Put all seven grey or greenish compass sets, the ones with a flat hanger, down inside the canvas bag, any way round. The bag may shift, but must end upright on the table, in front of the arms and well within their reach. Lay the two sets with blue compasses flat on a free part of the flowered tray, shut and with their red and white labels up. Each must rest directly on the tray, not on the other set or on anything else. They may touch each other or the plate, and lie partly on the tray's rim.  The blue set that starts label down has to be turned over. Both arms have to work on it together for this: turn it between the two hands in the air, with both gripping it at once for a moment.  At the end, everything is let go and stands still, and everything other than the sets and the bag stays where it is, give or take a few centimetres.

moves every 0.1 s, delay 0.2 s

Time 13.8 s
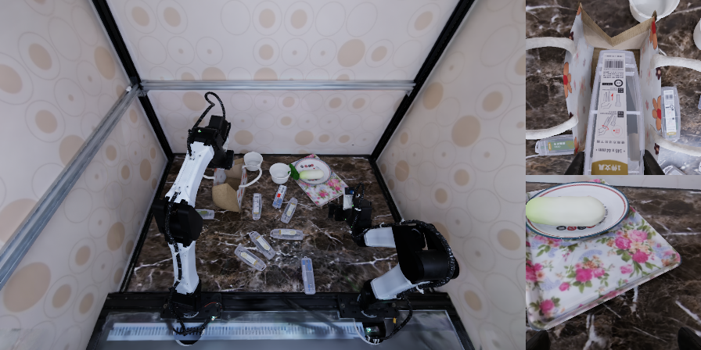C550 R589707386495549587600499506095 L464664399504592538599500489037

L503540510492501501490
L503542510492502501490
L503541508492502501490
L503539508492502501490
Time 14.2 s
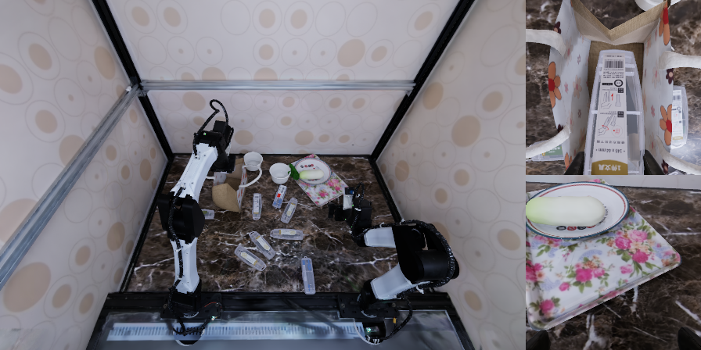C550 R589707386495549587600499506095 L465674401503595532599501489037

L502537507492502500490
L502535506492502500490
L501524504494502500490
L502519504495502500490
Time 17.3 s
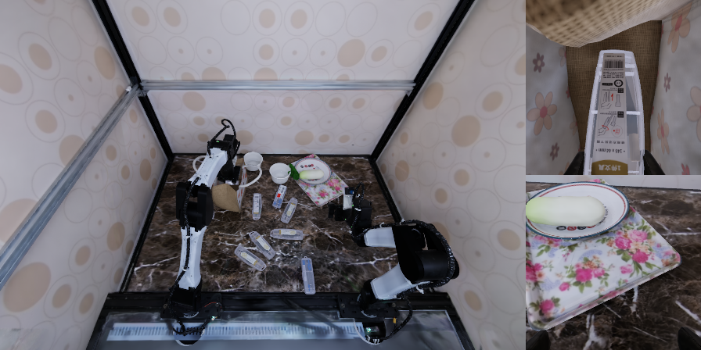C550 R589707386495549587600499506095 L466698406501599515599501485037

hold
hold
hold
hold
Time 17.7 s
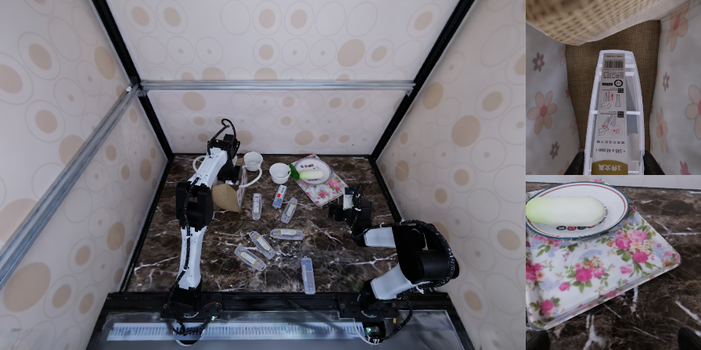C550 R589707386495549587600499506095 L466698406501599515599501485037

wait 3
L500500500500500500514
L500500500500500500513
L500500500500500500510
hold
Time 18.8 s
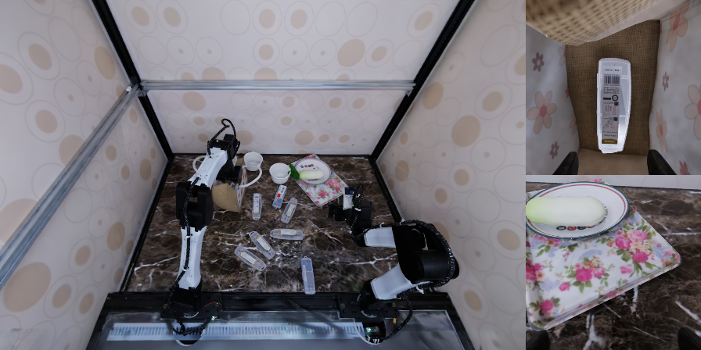C550 R589707386495549587600499506095 L467698406501599515599501485049

L499495499501500499500
L499488497503499499500
L499473495506499499500
L498458492509499499500
L498441491513498498500
L497431490516498498500
L502438481517498500500
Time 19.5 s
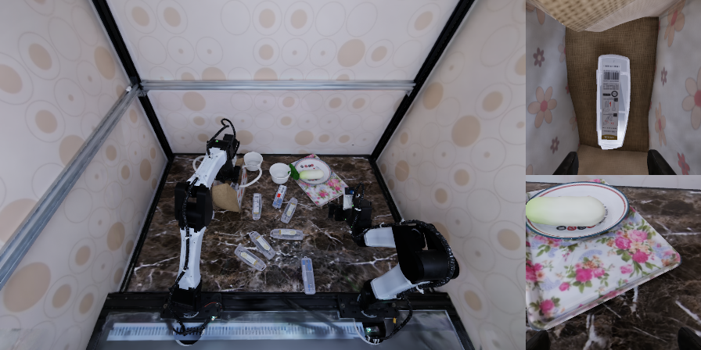C550 R589707386495549587600499506095 L466695405502599517599501485049

L507450473517497502500
L519464461520497505500
L529468457526498506500
L536477458532497504500
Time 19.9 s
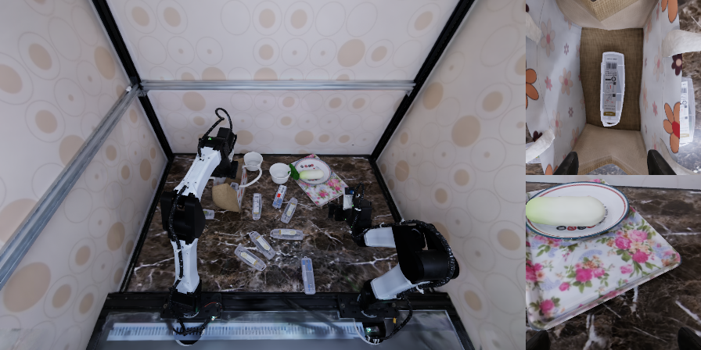C550 R589707386495549587600499506095 L467679397502596530599502485049

L537482465538495500500
L536500479540492495500
L536514490539490491500
L534527506536488488500
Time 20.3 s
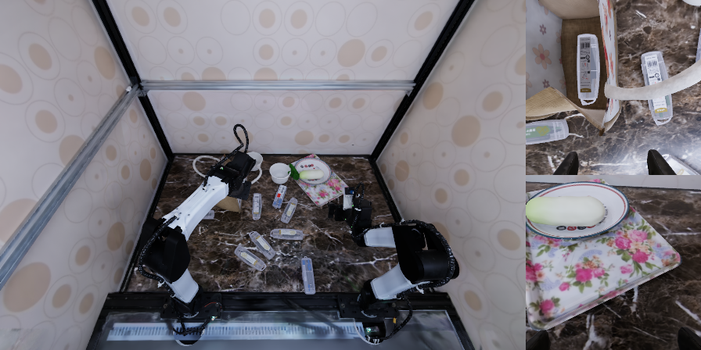C550 R589707386495549587600499506095 L480679377499587549597512481049

L532532516533487485500
L527530523530487484500
L523532526526488485500
L516526523521490487500
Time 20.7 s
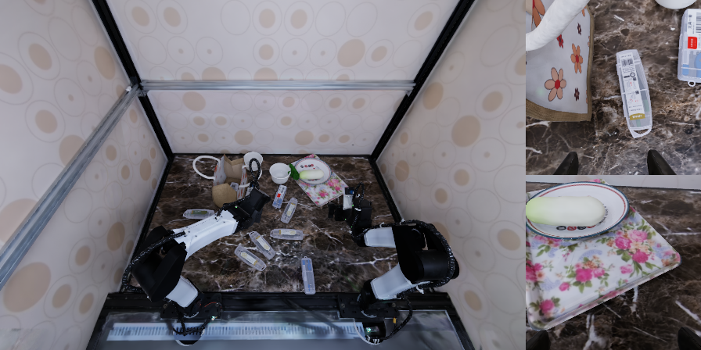C550 R589707386495549587600499506095 L490695371500573568598513486049

L512519519517492488500
L507506515515494489500
L505500512512495491500
L503494508510496493500
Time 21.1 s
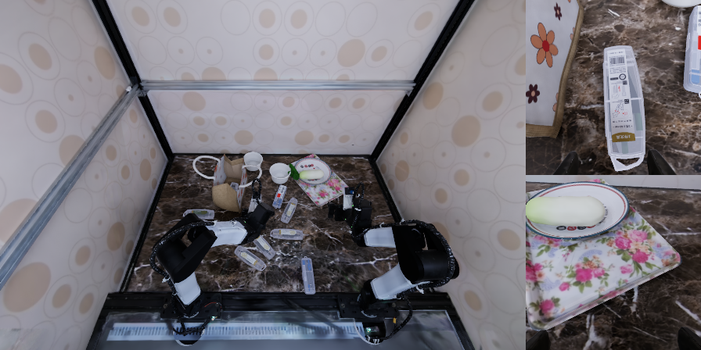C550 R589707386495549587600499506095 L494710374500565576599508493049

L501492506508496495500
L499492503506497497500
L497494502505497498500
L497496501504497498500
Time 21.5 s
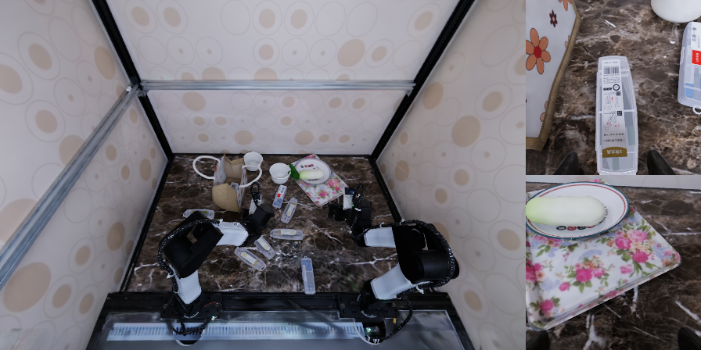C550 R589707386495549587600499506095 L496711377502560580600504495049

L496496501503497499500
L496497500503497499500
L496497500503497499500
L496497500503497499500
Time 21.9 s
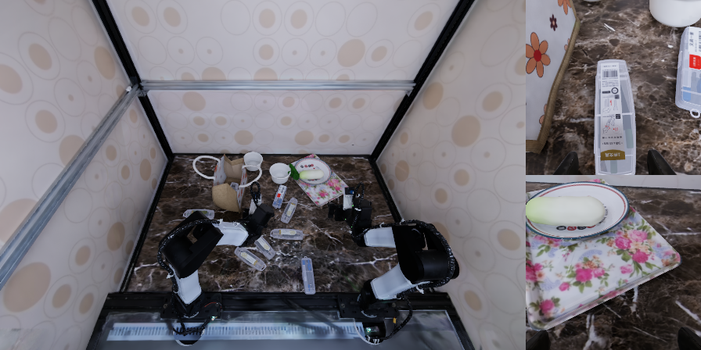C550 R589707386495549587600499506095 L496710377503560580600503495049

L496497500503497499500
L496497500503497499500
L497497500503497499500
L498497500502498499500
L499497501
L499498501
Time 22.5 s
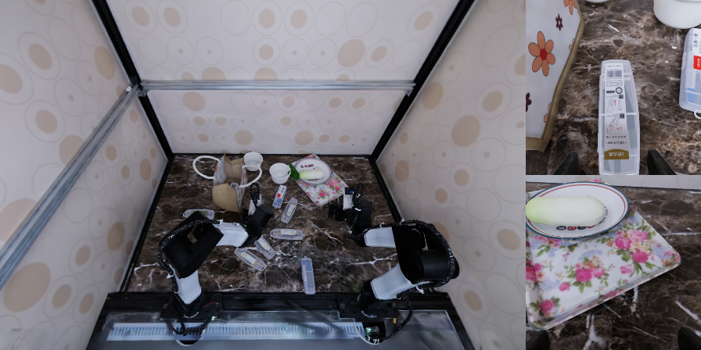C550 R589707386495549587600499506095 L496710377501558581600503497049

L500498500
L500498500
L499498500
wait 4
L500498500
L500498501
L500497501
L501504502501500500508
L502510504501500500508
L502517505501500500505
L501520505
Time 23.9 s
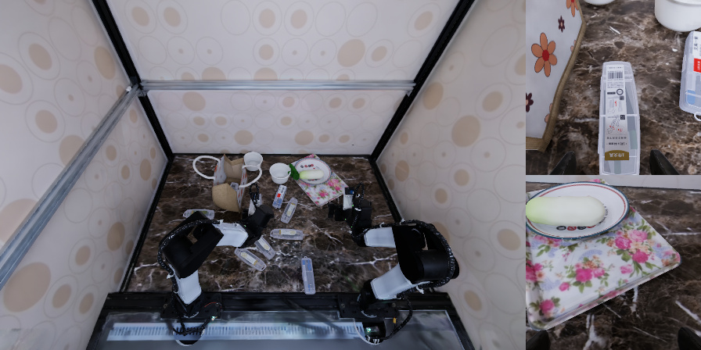C550 R589707386495549587600499506095 L496710377501557582600502498055

L501517505
L502511506
L503508505
L502508505
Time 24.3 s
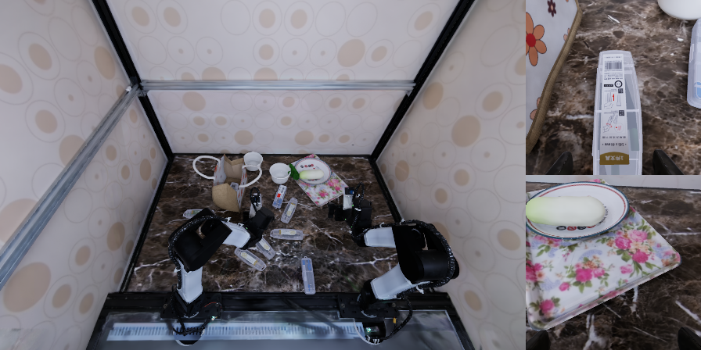C550 R589707386495549587600499506095 L496716378501558582600502498057

L502509504
L502510504
L502509504
L501506503
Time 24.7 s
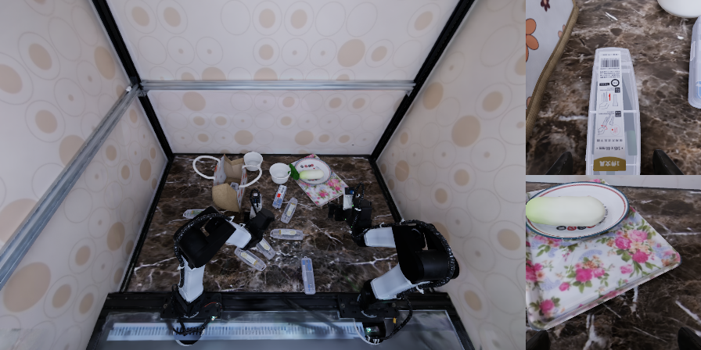C550 R589707386495549587600499506095 L497718379501557582600502498057

L501503503
L501502503
L500502503
L500503502
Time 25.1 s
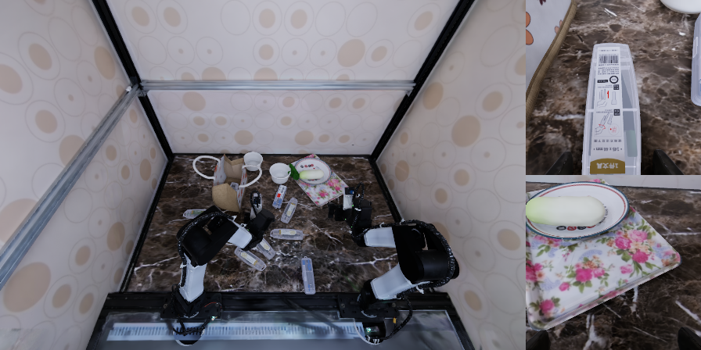C550 R589707386495549587600499506095 L497720379501557582600501498057

L500503502
L500503502
L500503502
L500503502
L500503502
L500503502
L500503502
L500501502
L501499503
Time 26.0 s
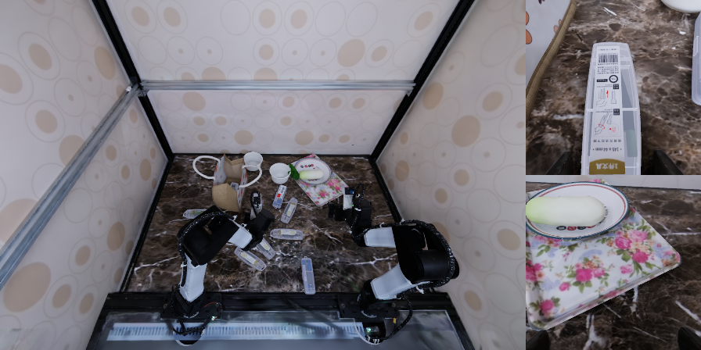C550 R589707386495549587600499506095 L497720379501557582600502497057

L501498503
L501498503
L501498503
L501498503
L501498502
L502499501
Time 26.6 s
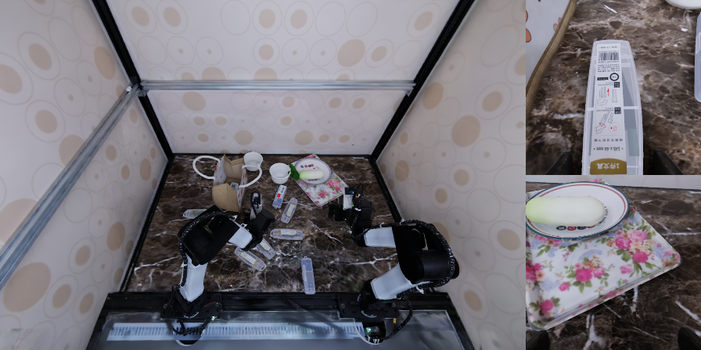C550 R589707386495549587600499506095 L497721379501557582600503497057

hold
hold
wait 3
L501499501500500499467
L501499501500499500467
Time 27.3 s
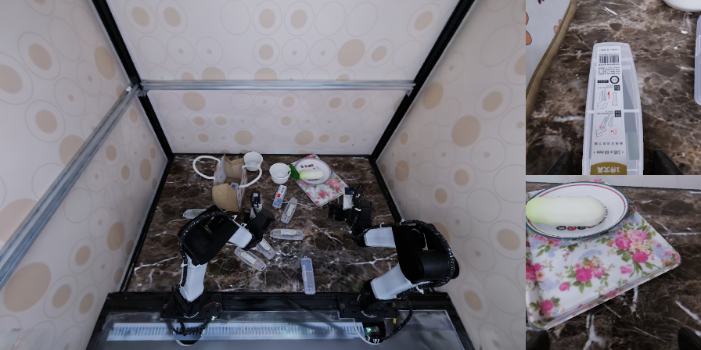C550 R589707386495549587600499506095 L497720379501557582600502497057

L501500500500499500482
L500500500500499500488
L499500499500499500488
L499500499500499500488
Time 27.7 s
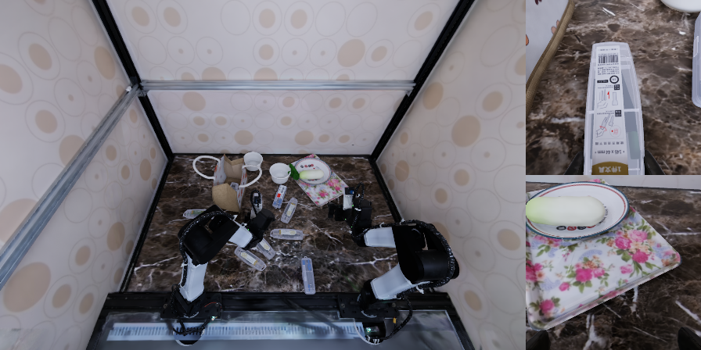C550 R589707386495549587600499506095 L497720380501557582600502497037

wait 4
L499493499
L499487499
L498472494500500501490
L497459490500501502490
L496447475503504506490
L493444461504506511490
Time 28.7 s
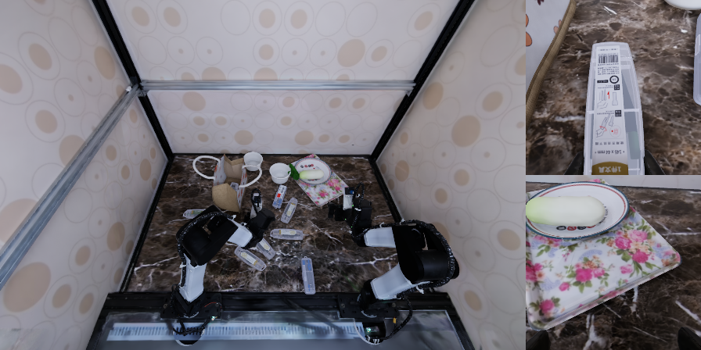C550 R589707386495549587600499506095 L497718379500558581600504497037

L487449446504509516490
L479455440503509521490
L469455445502508523490
L464452451501507524490
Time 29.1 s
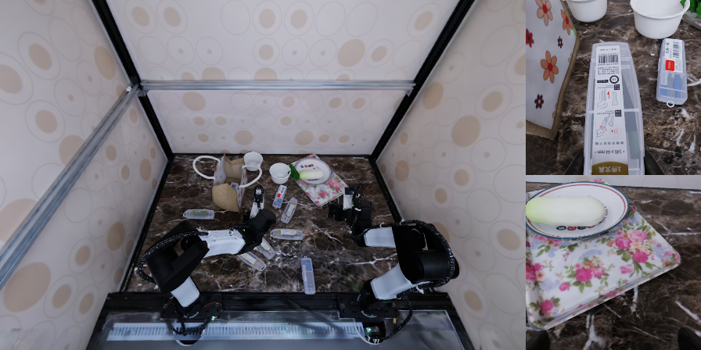C550 R589707386495549587600499506095 L498699368505554584599508489037

L456449466497502523490
L451446478494499521490
L449446500489492516490
L445452515485486512490
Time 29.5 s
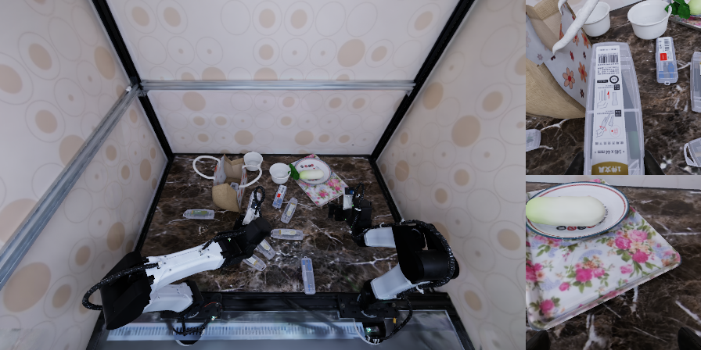C550 R589707386495549587600499506095 L491681355505552585595523481037

L447466530478485508490
L456479538473487504490
L466493545470493498490
L474500548469497493490
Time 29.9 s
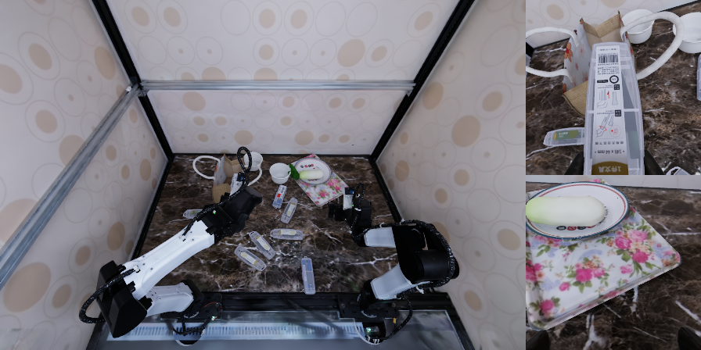C550 R589707386495549587600499506095 L476662365487561578596527495037

L483506547471503488490
L491509546473507484490
L498511534478510484490
L503510525482511485490
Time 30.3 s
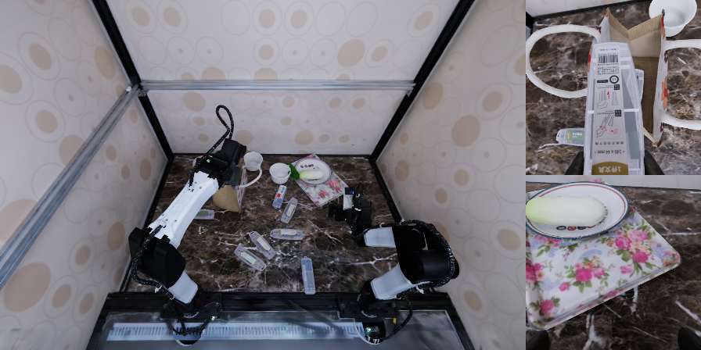C550 R589707386495549587600499506095 L465660389486582556599517500037

L506508510487510488490
L508504504491509491490
L506502497494507494490
L505500495496505496490
